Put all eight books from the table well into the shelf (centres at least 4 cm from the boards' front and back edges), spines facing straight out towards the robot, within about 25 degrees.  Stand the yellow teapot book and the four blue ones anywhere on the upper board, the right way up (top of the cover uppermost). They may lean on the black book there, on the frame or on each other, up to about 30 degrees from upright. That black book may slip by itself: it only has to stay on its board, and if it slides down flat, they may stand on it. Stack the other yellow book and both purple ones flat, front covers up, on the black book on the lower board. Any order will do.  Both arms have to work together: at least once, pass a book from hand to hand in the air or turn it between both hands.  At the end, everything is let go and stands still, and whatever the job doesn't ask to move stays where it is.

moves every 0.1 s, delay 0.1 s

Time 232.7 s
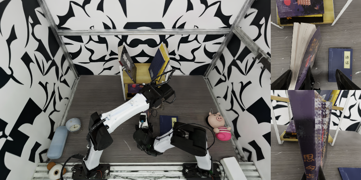C552 R517693351513507599598485488009 L524668356504587549600500493077

R500500500500500500493
R500500500500500500493
hold
R500501500 L500503503
R500502501 L500505504499499499500
R500503501 L501508506
R500504501 L501510508498498499500
R500503501 L496496509498498498500
R500503501 L491484509498499497500
R500504501 L492479508498499497500
R500500500 L489471509501499497500
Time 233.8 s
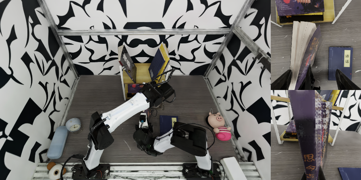C552 R517693351513507599598485488009 L524668355504589545600500493077

R500497498 L489465513504499496500
R500495497 L488462516507498496500
R500494497 L488462518508498496500
R500492496 L489467518508499497500
R500491496 L491473517508499498500
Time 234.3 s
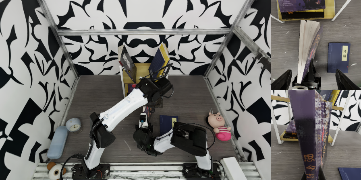C552 R517693351513508599598484488009 L521661354506591540600497494077

R500488495 L492478517508499498500
R500486495 L494480518509499498500
R500485494 L495480519510499498500
R500484494 L496480520510499497500
R500486494 L496480520510499497500
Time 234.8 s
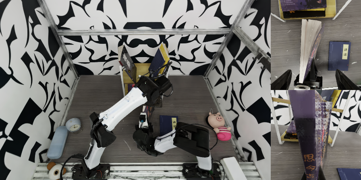C552 R517690350513508599598483489009 L520660353505592539600497493077

R500488496 L497481519510499497500
R500490497 L498484514509499498500
R500492498 L499488508506499499500
R499491498 L499491503504500499500
R499491498 L499493501
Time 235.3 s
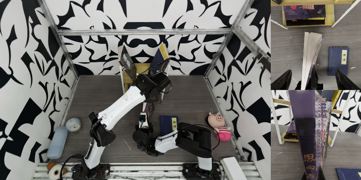C552 R517690349513508599598482489009 L520657358506589545600496494077

R499491498 L499497499
R499491498 L498498498
R500494499 L498498497
R500497499 L498498497
L499499498
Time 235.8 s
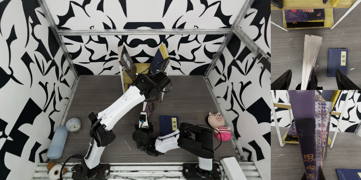C552 R517687349513507599598485488009 L520656359507588547600496494077

L499501498
L500503498
L500503499
hold
hold
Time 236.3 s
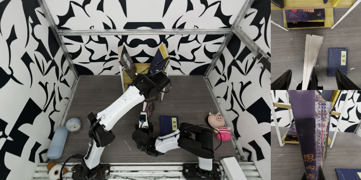C552 R517687349513507599598484488009 L519656358507588547600496494077

hold
R503500496498498492493 L488499498498502499500
R507498493497496485493 L475497498497505499500
R511498489495495479493 L464497497496507498500
R514501488494494474493 L464494498497509495500
R515506488494494471493 L468500497497511494500
R516511488493494468493 L474506497496512493500
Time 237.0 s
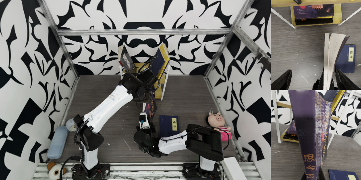C552 R520683345511508599595468492009 L503655356508590542599496490077

R516513488493493468493 L477511498496512493500
R516511488493493468493 L478513499496512492500
R517511488493492469493 L478514498497511492500
R517511488493492468493 L479514498498511491500
R518513488493492468493 L480515499499510491500
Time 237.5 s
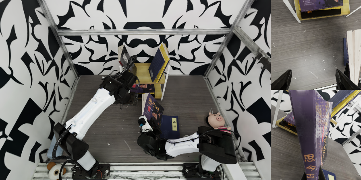C552 R526683341507511599580439501009 L488661354516592535598490483077

R518514489493492468493 L480516500500509491500
R518514491492492468493 L480516500501508492500
R519515492492491468493 L480516500503508493500
R514514497492491469493 L480515500505508494500
R510514501491491470493 L479515500506507495500
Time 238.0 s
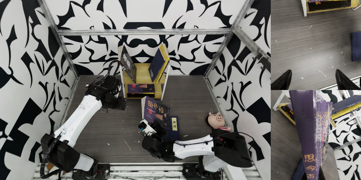C552 R531683338504515599559420510009 L476669352521592533597485480077

R497511514491492473493 L478515500508506496500
R488508525492492476493 L478515499509506497500
R479505535494494480493 L481513500510506499500
R471506538496494482493 L484511501510506500500
R468508535497493484493 L487509503510505500500
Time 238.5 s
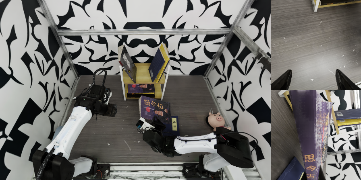C552 R528683346503523597533408520009 L462677348522589539596487477077

R470509536498494484493 L486509502510504501500
R472508535500494484493 L486509502509504501500
R475508534500495485493 L488508502509504502500
R481507525500495489493 L493505504507504501500
R485507521500496490493 L495504504507504501500
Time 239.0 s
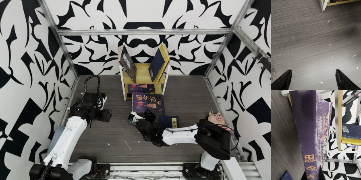C552 R519685359504523597514404523009 L455682346518587546597493475077

R488507519501496491493 L494504505506503501500
R489509519501497492493 L494504504506502501500
R491511518500497493493 L495504504505502501500
R491509515500497494493 L497502504505502501500
R491507514500497495493 L497502504504502501500
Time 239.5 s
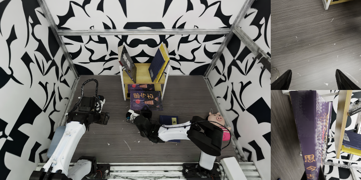C552 R517687364504522597504403522009 L452684345517585550596497474077

R492507514501497496493 L496502504504501501500
R492509514500498496493 L495503504504501501500
R493510513500498496493 L496503504503501501500
R494508510500498497493 L498501505
R495507507 L500499506
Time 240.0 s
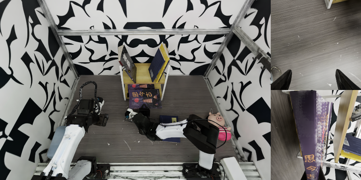C552 R515687367505522598498402522009 L450686344515584552596499474077

R496507506 L500499506
R496507506 L500499506
R496507506 L500500506
R497507505 L501500505
R498504503 L502501503
